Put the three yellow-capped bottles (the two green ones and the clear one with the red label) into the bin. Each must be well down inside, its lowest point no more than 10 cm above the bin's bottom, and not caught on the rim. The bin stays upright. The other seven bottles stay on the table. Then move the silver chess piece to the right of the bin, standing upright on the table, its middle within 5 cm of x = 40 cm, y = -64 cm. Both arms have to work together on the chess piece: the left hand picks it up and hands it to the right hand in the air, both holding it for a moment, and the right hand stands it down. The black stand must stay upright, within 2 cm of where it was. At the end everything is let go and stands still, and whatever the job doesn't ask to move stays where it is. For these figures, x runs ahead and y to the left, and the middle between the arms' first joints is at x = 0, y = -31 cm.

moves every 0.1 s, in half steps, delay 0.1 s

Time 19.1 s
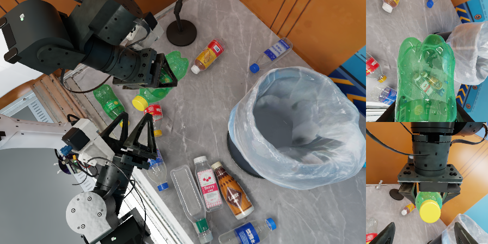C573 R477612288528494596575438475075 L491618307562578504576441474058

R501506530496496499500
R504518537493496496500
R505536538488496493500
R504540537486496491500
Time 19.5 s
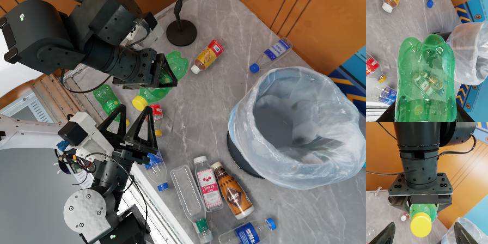C573 R478606290528491596577442473075 L491618307562578504576441474058

R501542537486496491500
R498546537488498490500
R496548536488498490500
R497546526488500490500
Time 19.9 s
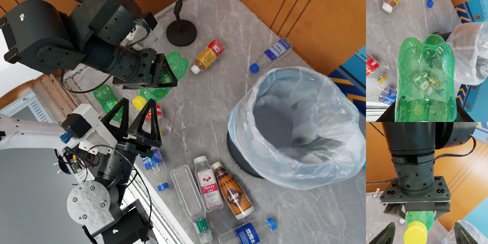C573 R479605293527491596577443473075 L491618307562578504576441474058

R500542516489500491500
R501536508492502491500
R502534507492502491500
R502536507492502491495
R504536508491502492495
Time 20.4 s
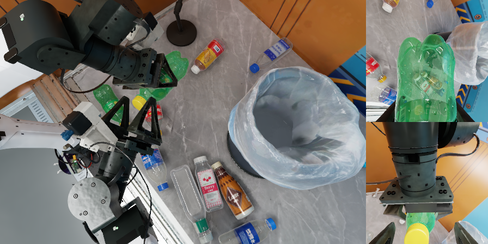C573 R479605293527492596577442473074 L491618307562578504576441474058

R502536510491502492490
R502536510491502492490
R502536510491502492490
R502536510491502492490
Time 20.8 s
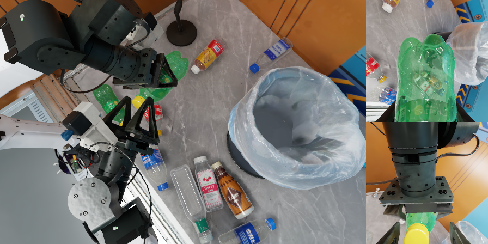C573 R479605293527491596577442473061 L491618307562578504576441474058

R502536510491502492490
R501536508491502492490
R499534507491500492490
R499532507492500494490
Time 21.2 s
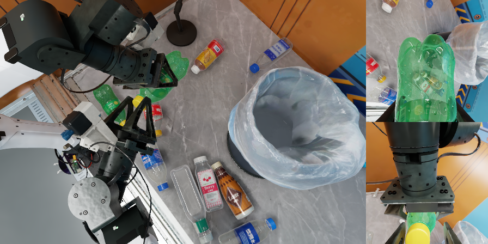C573 R479606293527492596577442473046 L492618307562578504576441474058

R501528506492502494490
R503528505492502494490 L497502500
R505526504494504495490 L494502501
R507524504494504495490 L494502501
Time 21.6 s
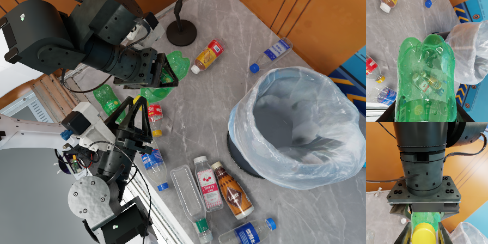C573 R478606294526492596577441475032 L492618307563578503575440474058

R509522502494506495490 L494502501
R509524502494506495490 L494502501
R509522502494506495495 L494502501
R509522502494506495495 L494502501
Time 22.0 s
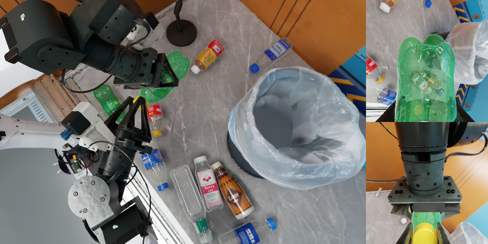C573 R478607294525492596577441475029 L492618307563578503575440474058

R509522502494506495495 L494502501
R509522502494506495505 L494502501
R509522502494506495500 L494502501
R509522502494506495500 L494502501
R509522502495506496500 L494502501
R509522502495504496500 L494502501
R507520501495504496500 L494502501
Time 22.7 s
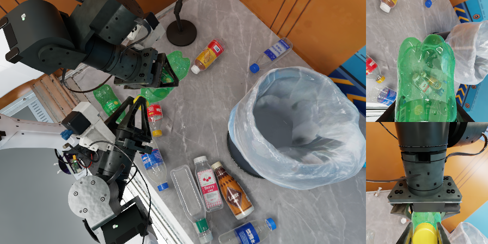C573 R478607294526492596577441475029 L492618307563578503576440474058

R507520501495504496500 L494500501
R507520501494504495500 L494500501
R507520501495504496500 L494500501
R507520501494504495500 L496500499
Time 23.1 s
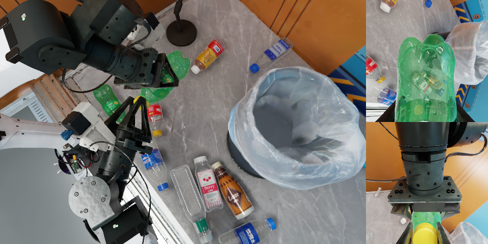C573 R478607294526492596577441474029 L492618307563578503576440474058

R507520501494504495500 L494500498
R509520502493504496500 L494500498
R509520502493504496500 L496500499
R507520501493504496500 L494500498
R507520501494504495500 L494500498
R509520502494504495500 L494500498499500502531
R509520502494504495500 L494500498499500502531
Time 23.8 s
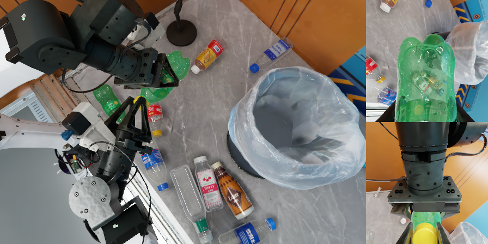C573 R478607294526492596576441474029 L492618307563578503576440474064

R506514502 L496500499500500500518
R496500502
R492492501503494503500
R490490502503492503500
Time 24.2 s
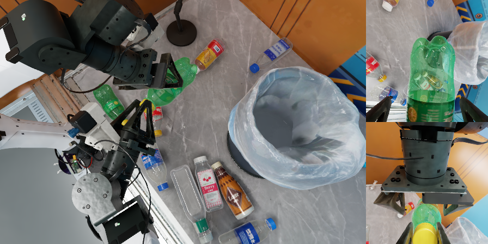C573 R481611294531495595573437473029 L491619307562579503577441474088

R490492502503492503500 L481476495498502499500
R489490501503492503500 L465456489497504500500
R487490503503492503500 L451444496496502502500
R489490501503492503500 L449440499496500502500
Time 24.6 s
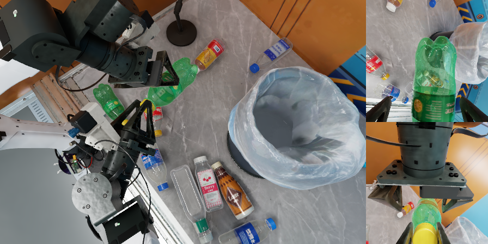C573 R481611294531495595573437473029 L488616308561579504577442475088

R498488480499494507500 L447478521497490513500
R505486460493496512500 L447510539498480522500
R508482455494498513500 L461524538498482522500
R522440454503498521500 L476536545499478520500
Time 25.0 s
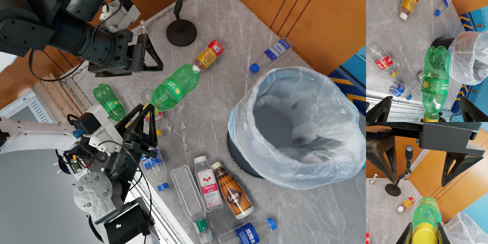C573 R482614292533500595572435475029 L480611313557582509581445481088

R533410457511500527500 L488546550497478516500
R541402459511500530500 L492562560496472515500
R534414468511498527500 L498550553497476510500
R533412478510494529500 L498554547497476513500
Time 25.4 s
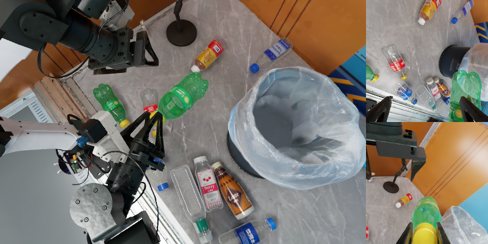C573 R487608286535503593575440473029 L477619319547587513588453491088

R531408484510488529500 L493558543496476515500
R530406486507484529500 L487568541493474518500
R538400485509486530500 L489578532491474521500
R545398486509488530500 L492580522491478521500
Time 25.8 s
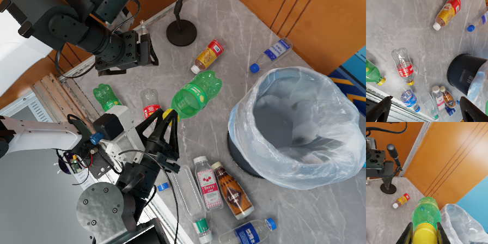C573 R495600285537506593580447472029 L475629324538591514592462501088

R551402488508490528500 L494584513489480522500
R553416495504492527500 L496586505490480525500
R551428501502492525500 L500588497490482525500
R549438504500492526500 L500590490490482525500
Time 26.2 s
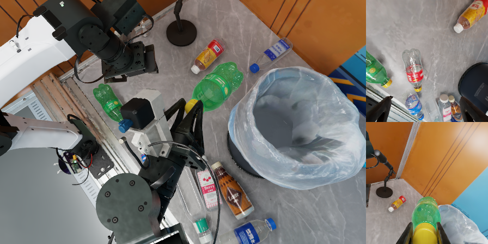C573 R506590286539510592584454470029 L473642324525596510596474511088

R551440503500492526500 L504586483491482526500
R553444502500490526500 L506582477492482525500
R554448503497490526500 L510578472492482525500
R556458504496490527500 L509566474495482522500
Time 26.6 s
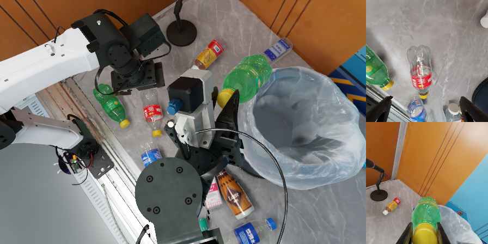C573 R519581286541515590586462467029 L474655320512599506598488516088

R556464504494490529500 L509554476498484519500
R553472502493490531500 L506544477499486517500
R554486503489490532500 L500524482497488513500
R554498503486488535500 L491506485495490509500
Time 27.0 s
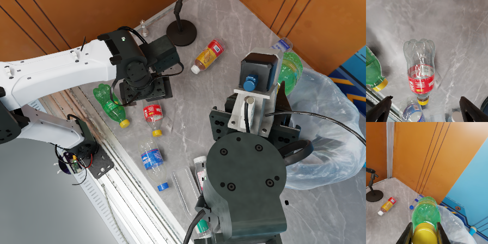C573 R533577287543523588589470465029 L477663316504600504598495520088

R546506501488488534500 L486496489495492506500
R537526502485488537500 L486496489495494506500
R532538505483486540500 L488496490495496506500
R521534507485486537500 L489496491496496505500
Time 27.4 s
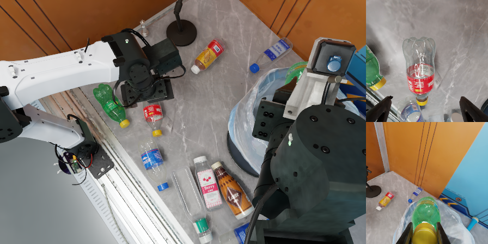C573 R547579288541536584591479465029 L477664316504600504598496521088

R519544508484488539500 L489496491496496505500
R509554508484488539500 L489496491496496505500
R502546507488488537500 L489496491496496505500
R499548507488490537500 L489496491496496505500
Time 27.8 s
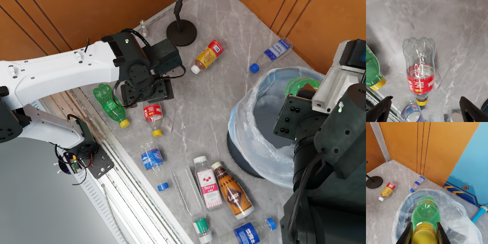C573 R555589290535552578593488466029 L477664316504600504598496522088

R494540508491490534500 L491496492496496505500
R488530508493490531500 L495496493
R485522506497490526500 L498496496
R483514504499492523500 L501496498
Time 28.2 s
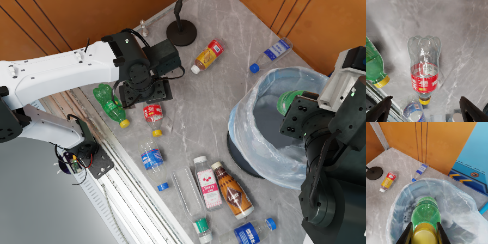C573 R558599291528563572594496467029 L475664315501600503597498523088

R483506504502492520500 L501496498
R485504506503494518500 L503496500
R484502507503494518500 L503496500
R484500507504494517500 L503496500
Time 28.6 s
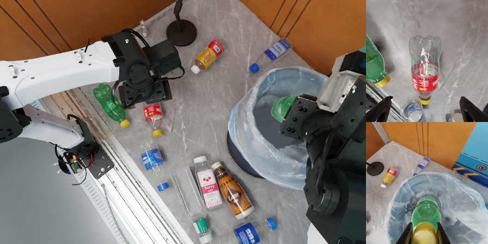C573 R559604291524568569594500467029 L475664315501600502597498523088

R482492506506494515500 L503496500
R484478507509494508500 L503496500
R484470507512494502500 L503496500
R485466509513494500500
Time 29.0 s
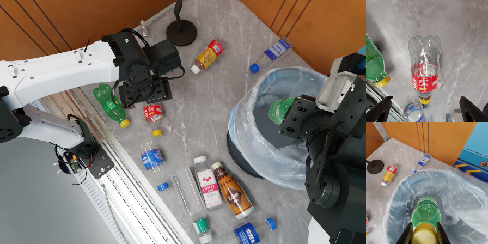C573 R559606291522570568594502467029 L475663315501600503597498523088

R484466507513494500500
R485466509513494503500
R486466507513494503500
R485466509513494503500
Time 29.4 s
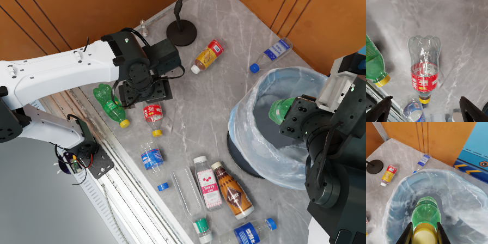C573 R559606291523570568594502466029 L476663315501600502597498524088

R484466507513494503500
R484466507513494503500
R485466509513494503500
R485466509513494503500
R485466509513494503500
R485466509513494503500
R485466509513494503500
R486470507512494502500
R488480505509494502500
R491488505506496502500
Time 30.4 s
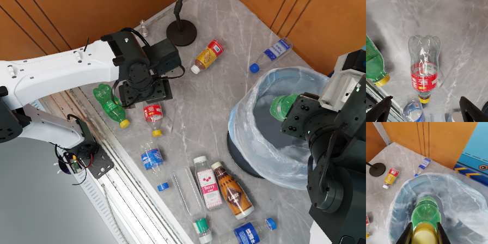C573 R559603292522567571594503467029 L476663315502600502597498524088

R490490502504496501500
R492490501
R493492502
R492492501
R492490501
R492492501
R492492501
R492492501
R492492501
R492492501
R492492501
R484508497496494507500 L503514500501500498500
R475524492489492514500 L506528502
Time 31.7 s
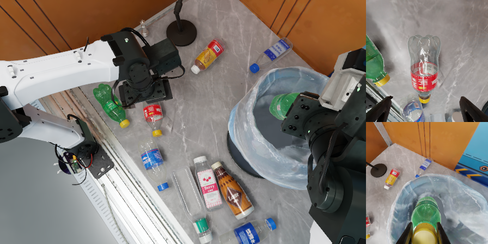C573 R559603292522567571595503468029 L476663315501600502597498524088

R477554494480492515500 L506540499
R480584499473492517500 L501550496
R484596500470494514500 L499544494499500502500
R498602519476496514500 L500544497
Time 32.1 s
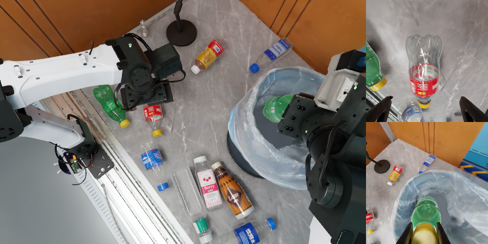C573 R557606292517571569595506471029 L476667314501600502597499523088

R509596536485498511500 L501546498
R510576534492498509500 L498544499
R512578533494498511500 L498544499
R512580526493498512500 L498544499
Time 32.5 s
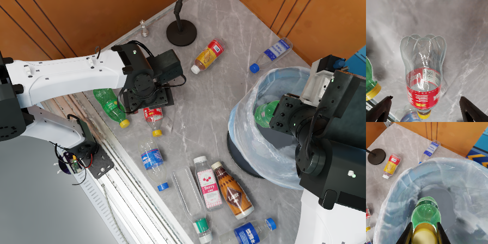C573 R557619296512577563595508471029 L476673314501600502597499523088

R515576520491498514500 L498542499
R514590517490502515500 L498542499
R514598514489506517500 L498542499
R508592509489506517500 L497540497
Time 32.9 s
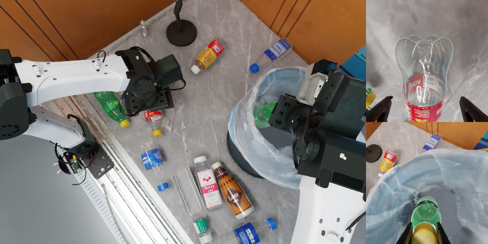C573 R559630299509579560595512471029 L476678314501600502597499523088

R507590511488510508500 L497538497
R505594512487514500500 L498538499
R504588508486514499500 L496536499
R503582505487514500500 L496532499
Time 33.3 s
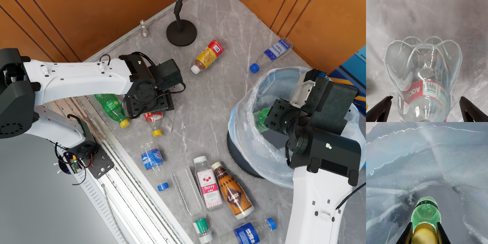C573 R561642300509583556593513466029 L476682314501600502597499523088

R500562503490510500500 L494526498
R498546499492508501500 L494522498
R498522493495504503500 L491512498
R496508486495500506500 L489500501
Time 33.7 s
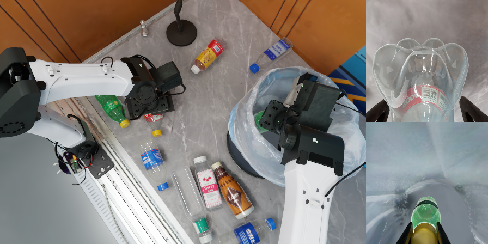C573 R561648302511584554592512462029 L476684314502600502597498523088

R494510485493500505527 L489500501499500502495
R494510485493500505527 L492500501500500500495
R491510485493500505517 L493500499500500500490
R494510485493500505500 L493500499500500500490
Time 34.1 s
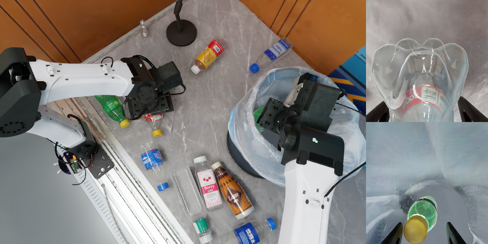C573 R561648302511584554592512462056 L476684314502600502597498523082

R494510485493500505500 L493500499500500500490
R493510484493500505500 L493500499500500500490
R491510485493500505500 L493500499500500500490
R491510485493500505500 L493500499500500500490
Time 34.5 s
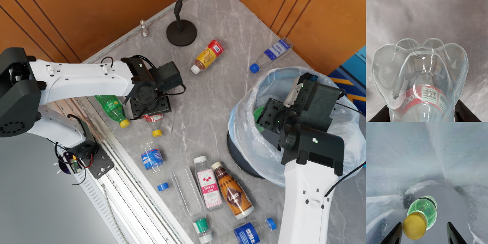C573 R561648302511584554592512462056 L476684314502600502597498523067

R493510486493500505500 L493500499500500500490
R494510485493500505500 L493502499500500500490
R494510485493500505500 L493504499499500502490
R491510485493500505500 L494504501499502502490
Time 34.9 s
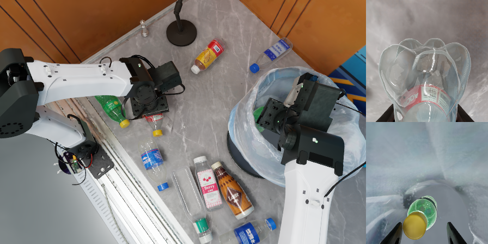C573 R561648302511584554592512462056 L476684314502600503597497524057

R491510485493500505500 L497504500499502502495
R491510485493500505500 L497502500499502502495
R491474477498494506500 L497472500499500502495
R490440468501488506500 L496440499499500502505
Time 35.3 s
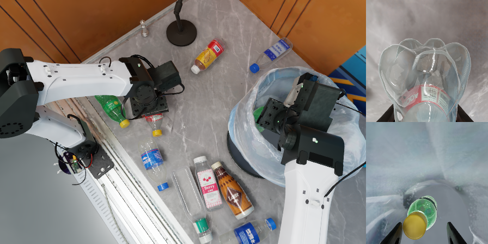C573 R561648302511584554592512462056 L475684314502600502597498523056

R487400466506484502500 L500404500
R487366466513484497500 L503380503
R479358462513488485500 L494378498
R470362455509492476500 L484384492498500506500
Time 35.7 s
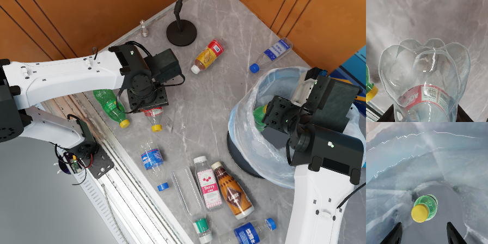C573 R561637300508582557594514468056 L477670315504600504597495523056

R471384453505496475500 L479404488496500507500
R470404457502498478500 L479420488496500507500
R483448468499498489500 L484456492496500507500
R496480476 L491484495498500506500
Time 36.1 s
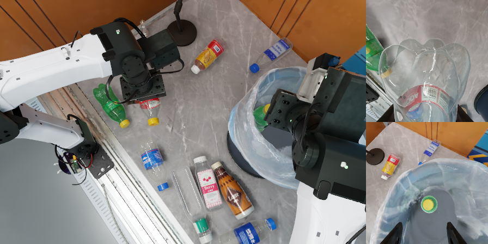C573 R556620298513577563596507471056 L476655314504600503597495523056

R501498483497502500500 L498502499
R502502491 L506506502
R502502491 L507506504
R501494493 L507506504
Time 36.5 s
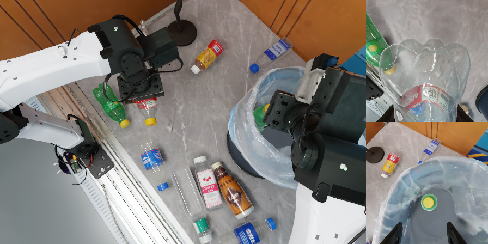C573 R556620297514578562596506471056 L475654314502600502597497523056

R501488493 L507506504
R501486493 L507506504
R501486493 L506506505
R501486493 L505504504
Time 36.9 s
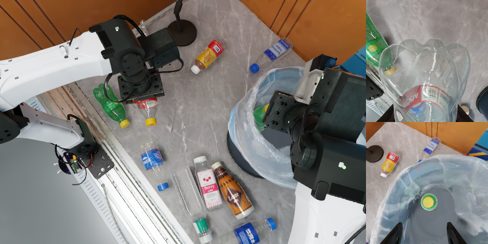C573 R556621297513578561596506471056 L475654314501600502597498523056

R502486491 L503502503
R502486491
R501486493
R501486493
R501486493
R502486491
R502486491
R501486493
R510464485511500499500 L527488499499500492500
R520442475521498497500 L555478496498500483500
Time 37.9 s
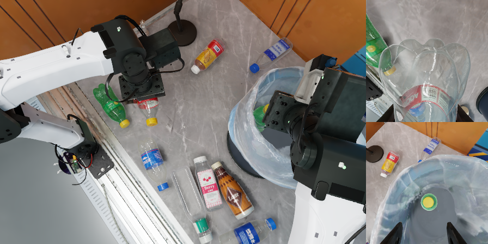C573 R556621297513578561596506471056 L475654314501600502597498524056

R526432472525496498500 L569470495498500477500
R525410461532496493500 L579458489500500472500
R519398458537496489500 L577450485499500470500
R511404455534494490500 L574448483497500472500
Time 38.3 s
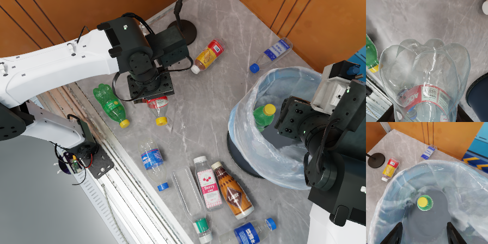C573 R560615292514572568595508471056 L483651313509600502597491523056

R504388441543494486505 L587436476495500468500
R502376429548494483505 L598426469496500463500
R483372414552494481505 L607414458495502459500
R471360412556492479500 L607408451491502457500
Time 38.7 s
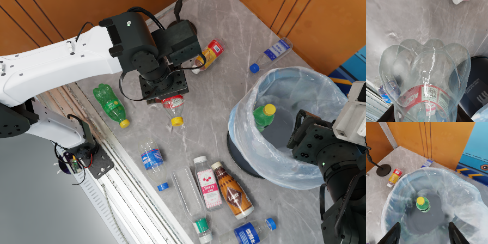C573 R562602281517559579596509472061 L495643310522597502595478522056

R454368411559492481500 L601406446489502457500
R447382410558492483500 L598404441486504457500
R440412425551490485500 L584410442485504462500
R439430439546488488500 L573416446485504465500
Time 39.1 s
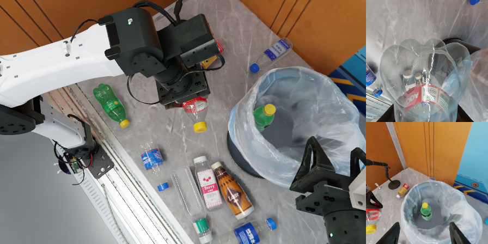C573 R554585265519535592597507477063 L509631303539592498590462522056

R437442451541486487500 L565422450485504467500
R452460471530488491500 L549440463489504473500
R450470467530488491506 L550434458489506473500
R446476461533486491506 L551426451487506471500
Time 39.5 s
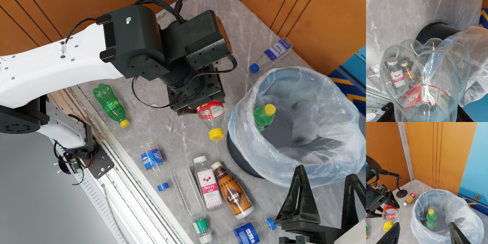C573 R546578256515518597599504484064 L517623296548587493586454523056

R440486453532486490500 L557416443487508469500
R443488456534488487500 L552412437484510466500
R451496462535492482500 L548412436484510466500
R462510471531498481500 L546412437483510468500
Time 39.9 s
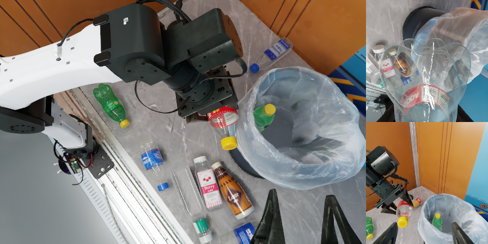C573 R537580249508505600600501492069 L522615289556582487582448523056

R464520491527496483500 L546406434481510466500
R466516503524496486500 L542408436481510466500
R474512510522496489500 L534418443483510470500
R485510519515500491500 L528426450486510473500
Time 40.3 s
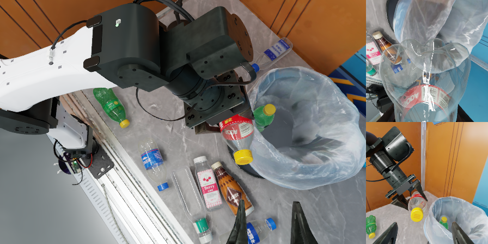C573 R529586248502496600600496498069 L527606280563575480577442525056

R494502523511502493500 L525434461488508474500
R497502526509502495500 L521440465489508475500
R501506527505502497500 L520444470491508477500
R501514524 L520444472492508478500
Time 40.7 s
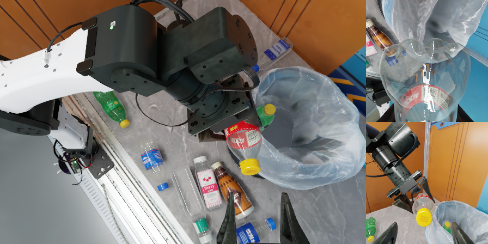C573 R527587250500491600600494499069 L528602276565572476576440526056

R500506513 L515450481495506481500
R499500502 L510460490498504483500
R501490493504500498500 L504470495500502487500
R500488490 L500474500502502488500
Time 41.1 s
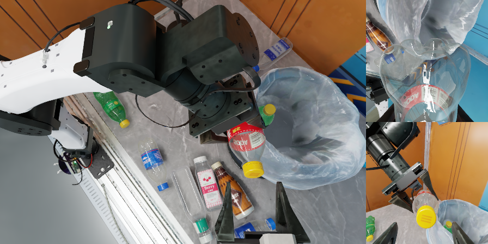C573 R526590254500493600600494500069 L529600275567570475574439526056

R499486489506498499500 L497478503502502491500
R499486489 L497478503502502491500
R499488492 L499476502502502488500
R501490493 L501474498502502488500
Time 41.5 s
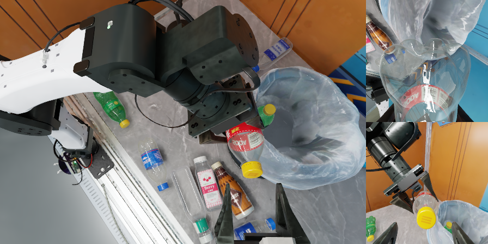C573 R526589253499493600600494501069 L529600275566571475575439526056

R501492493 L501472498503502487500
R502492494 L501470498503502487500
R502492494 L503470500501502486500
R502492494 L502470501501502486500
